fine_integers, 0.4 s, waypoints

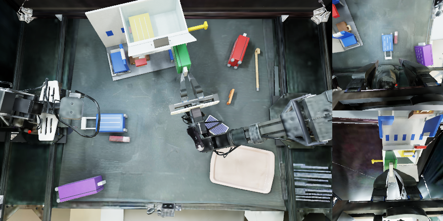R 114 -49 184, 97 26 0, -26 97 0, 10. L -17 278 205, 1 -30 -95, -100 -1 0, 62. Camera -112 0 867, 17 1 -99, 1 -100 -1
11427,-4944,18407,-2048,15606,2015,984,-1668,27848,20501,20705,-20476,3226,6245

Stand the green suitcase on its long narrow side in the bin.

17402,-3868,18095,-2022,15610,2007,0,-1665,27871,20487,20700,-20466,3228,6244
